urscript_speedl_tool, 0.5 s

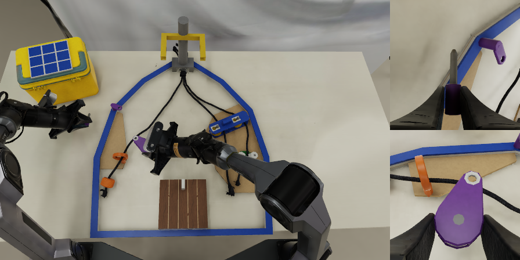R -103 770 299, -72 66 23, 31 0 95, 42. L -314 783 390, 53 79 31, 67 -62 41, 13. Camera 857, 4 90 42, 100 -5 0

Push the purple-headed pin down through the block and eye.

speedl(in_tool([-0.041, 0.005, 0.030, -0.01, 0.00, 0.01]), a=5) # right
rq_move(255) # right
speedl(in_tool([0.003, 0.050, 0.015, -0.11, -0.03, -0.69]), a=5) # left
rq_move(255) # left
